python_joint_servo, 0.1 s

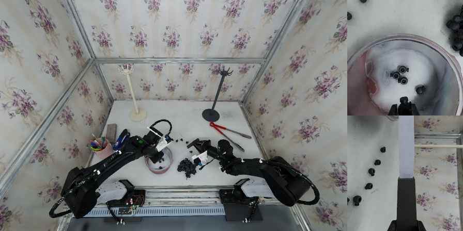R joints 30 76 13 47 -22 -94, 261 -78 126, 59 77 -24, 16 18 97, 17. L joints -39 67 49 -50 4 11, 192 132 119, 25 -28 -93, -77 -64 -1, 13. Camera -159 62 874, 65 -1 -76, -1 -100 1
right.servo_j([0.520, 1.320, 0.223, 0.827, -0.382, -1.636])
right.gripper.move(0.017)
left.servo_j([-0.676, 1.171, 0.857, -0.878, 0.071, 0.196])
left.gripper.move(0.013)

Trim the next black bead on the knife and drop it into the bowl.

right.gripper.move(0.000)
left.servo_j([-0.618, 1.181, 0.681, -0.688, 0.131, 0.310])
left.gripper.move(0.009)
